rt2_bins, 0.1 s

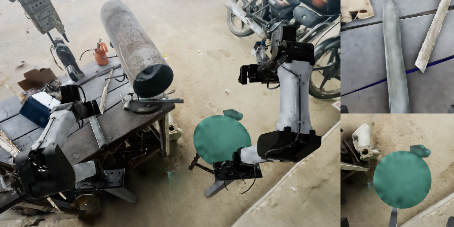R 274 -354 301, 45 2 -89, -1 -100 -3, 95. L 293 379 119, 52 20 -83, 34 -94 -1, 95. Camera -194 -8 848, 52 -2 -85, -7 -100 -2

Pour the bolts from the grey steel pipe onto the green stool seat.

0 128 128 128 128 128 128 0 128 128 125 129 128 130 0
